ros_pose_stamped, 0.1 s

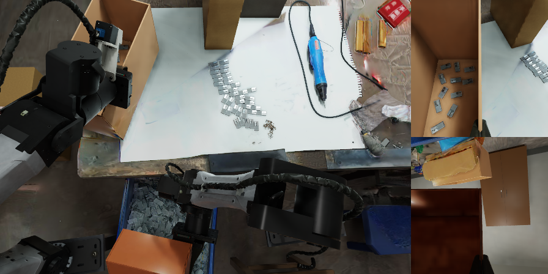R -54 -1 57, -92 28 -26, -32 -94 13, 3. L 370 96 212, 72 -31 -62, -39 -92 0, 2. Camera 61 -12 727, 27 -9 -96, -12 -99 6
right_pose: {position: {x: -0.0538, y: -0.0010, z: 0.0570}, orientation: {x: -0.777, y: 0.167, z: 0.605, w: 0.048}}
right_gripper: {position: 0.0030}
left_pose: {position: {x: 0.3701, y: 0.0956, z: 0.2118}, orientation: {x: 0.882, y: -0.180, z: 0.427, w: 0.090}}
left_gripper: {position: 0.0020}

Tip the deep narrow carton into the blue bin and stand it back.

right_pose: {position: {x: -0.0251, y: -0.0208, z: 0.0787}, orientation: {x: -0.856, y: 0.164, z: 0.489, w: 0.038}}
right_gripper: {position: 0.0000}
left_pose: {position: {x: 0.3702, y: 0.0956, z: 0.2118}, orientation: {x: 0.882, y: -0.180, z: 0.427, w: 0.089}}
left_gripper: {position: 0.0000}
